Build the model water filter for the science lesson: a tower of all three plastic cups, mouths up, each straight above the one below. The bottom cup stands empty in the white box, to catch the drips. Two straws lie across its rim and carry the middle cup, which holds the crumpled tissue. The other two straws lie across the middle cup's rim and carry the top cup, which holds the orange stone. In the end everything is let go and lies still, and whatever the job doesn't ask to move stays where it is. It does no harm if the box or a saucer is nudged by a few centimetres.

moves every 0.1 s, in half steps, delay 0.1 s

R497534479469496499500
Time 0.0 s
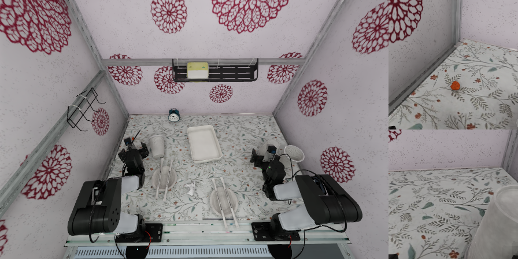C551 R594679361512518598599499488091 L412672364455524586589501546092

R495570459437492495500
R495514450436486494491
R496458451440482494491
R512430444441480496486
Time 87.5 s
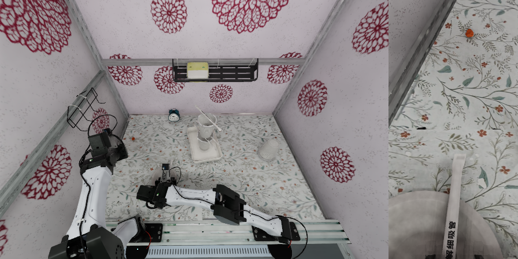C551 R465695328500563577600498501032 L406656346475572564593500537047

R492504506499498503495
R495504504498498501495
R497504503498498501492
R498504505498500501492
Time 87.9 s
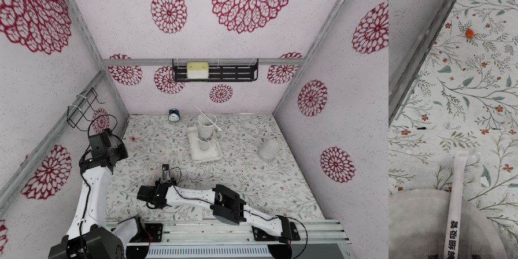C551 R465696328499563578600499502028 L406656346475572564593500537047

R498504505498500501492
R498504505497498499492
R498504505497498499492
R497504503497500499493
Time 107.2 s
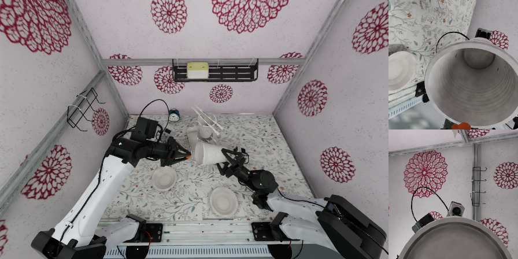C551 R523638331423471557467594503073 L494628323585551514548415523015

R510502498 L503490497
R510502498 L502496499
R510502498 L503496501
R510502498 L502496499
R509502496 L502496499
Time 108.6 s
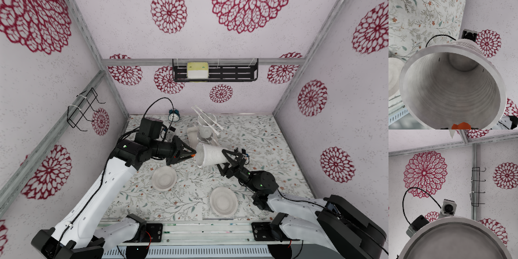C551 R524638330423471557467594503073 L501627325587547515545412517015

R504496500 L562554531496494502500
R504496498 L543534527501492502500
R504496498 L529522522501492502500
R504496498 L515516519501492502514
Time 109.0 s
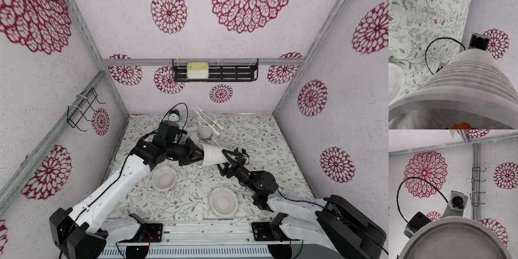C551 R524638330423471557467594503073 L510634327586549513546413518015

R504496500 L506516517499494503514
R504496498 L500516515499494503509
R504496498 L499518513497496503500
R504496498 L499516512
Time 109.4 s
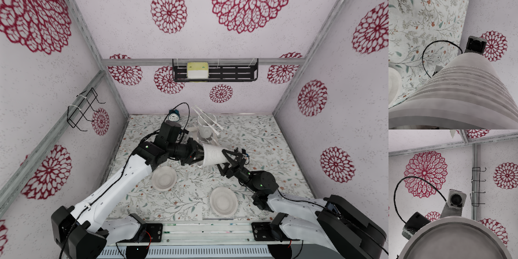C551 R524638330423471557467594503073 L512634328587548514546413518028

R504496500 L499518512497496503500
R504496500 L474506490494502505500
R504496498 L449496468490508507500
R504496498 L407460493502490505500
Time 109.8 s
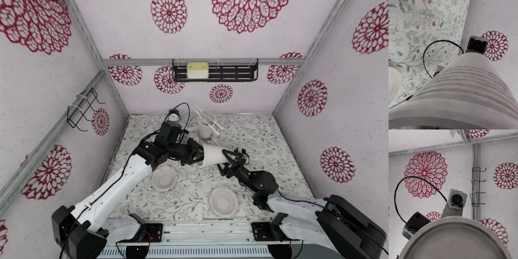C551 R524638330423471557467594503073 L511635327586549513547414519028

R504496498 L378414526518470501500
R502496499 L391420525535446500515
R502496499 L417452506540430502515
R507498525497522499500 L443494486538418503521
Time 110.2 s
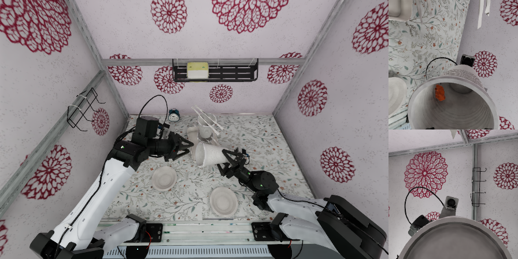C551 R524638330423471558467594503073 L494625330582547533543412518039

R511500550495540498500 L447502499539406500513
R501502561490552498500 L448496512541400495520
R487502569487558495500 L445488518543396489514
R471508559482560495500 L453490512541402488520
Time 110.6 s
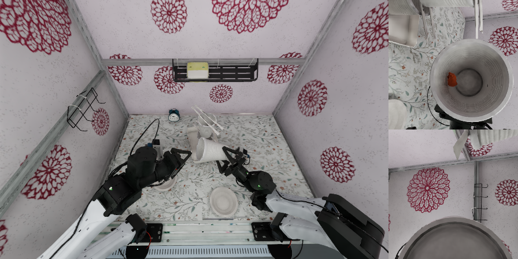C551 R524638335433472569466594506073 L492627320567539563541409512065

R464514547482560493500 L458490503540408487513
R452518526481556491500 L479500507535424491515
R444520512481550491500 L493514514528438494509
R445516500485540491500 L495520544520448500506
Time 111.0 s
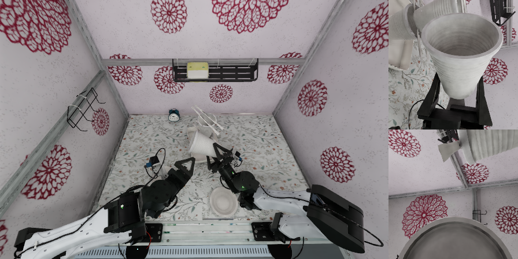C551 R515638338451478584467594505073 L494629315548524584536407506087

R453514497488534492500 L498524560512460503500
R469514499490526493500 L496516554509472500500
R478512501493518494500 L493512543507482501500
R488512503495512494500 L489502525506488499500
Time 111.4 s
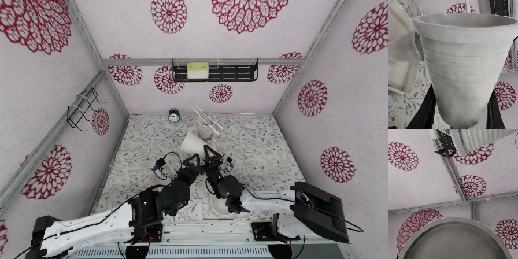C551 R507638336463482591466594505073 L496634322534521592537408508091

R491512504497508493500 L489500516504490500500
R490510502499504492500 L491504510502492504500
R487508501499502492500 L491508509501492506500
R487506501499500492500 L491508509501492506500
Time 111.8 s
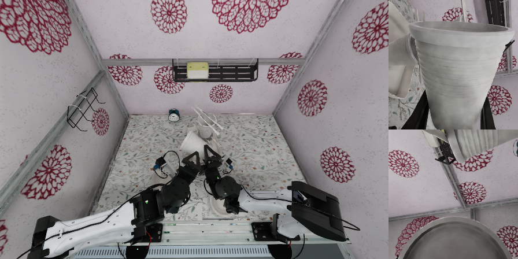C551 R507639337467483593466594505073 L496633323533519593535407507091

R485506500499498492500 L488508508501492506500
R485504500500498491500 L488508508501492506500
R485506500500498491500 L488506508501492506500
R485506500500498491500 L488506508502492504500
R485506500499498492500 L488508508501492506500
R485504500499498492500 L488506508502492505500
R485506500499498492500 L488506508501492506500
R485506500499498492500 L488506508501494506500
R485504500499498492500 L488508508500492504500
R485504500499498492500 L488506508500492504500
R485504500499498492500 L488508508501492506500
R485504500499498494500 L488508508501492506500
R485504500499498494500 L488508508501492506500
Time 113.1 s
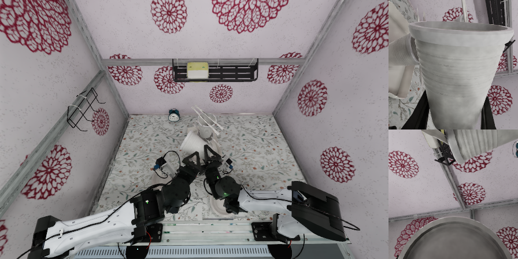C551 R507639337467483593467594505073 L497633323533519593535407507091

R487506499499498494500 L488508508500492504500
R488508499499498492500 L488508508500492504500
R488510499499498492500 L490506507500494504500
R488508499499498492500 L490506507500494504500
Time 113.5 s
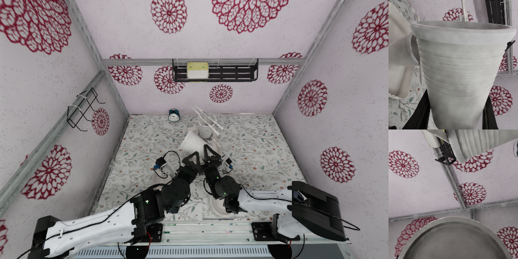C551 R507639337467483593467594505073 L496633323532519593535407507091

R488506499499498494500 L490508507500494504500
R488506499499498494500 L492508506500494504500
R488506499499498494500 L492508506500494504500
R488506499499498494500 L492508506500494504500
R488506499499498494500 L492506506500494504500
R489506500499498494500 L490506507500494504500
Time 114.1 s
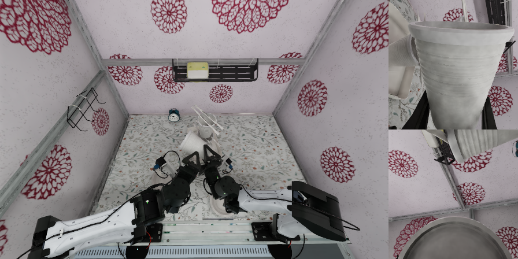C551 R507639337467484593467594505073 L496633323532519593536407507091

R489506500499498494500 L492506506502496504500
R491506500499498494500 L491504504
R491506500 L493506503
R491506500 L493504503
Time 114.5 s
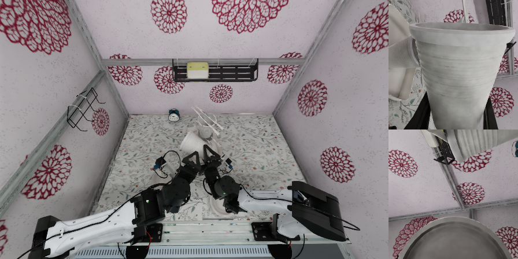C551 R506639337467484593467594505073 L496633323531519593536407507091

R491504500 L493504503
R491504500 L493504503
R491504500 L493504503
R491504500 L504500520502500499500
R491504500 L516496537502506495500
R491504500 L524492564502506495500
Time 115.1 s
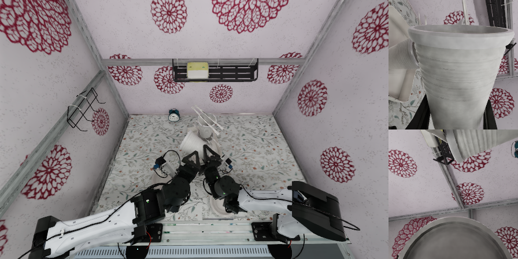C551 R506639337467484593468595505073 L496634325530519593536407507091

R491504500 L531488578503506492500
R491504500 L531488574504506494500
R493504499 L530482563506506493500
R495504498 L528480542506506493500
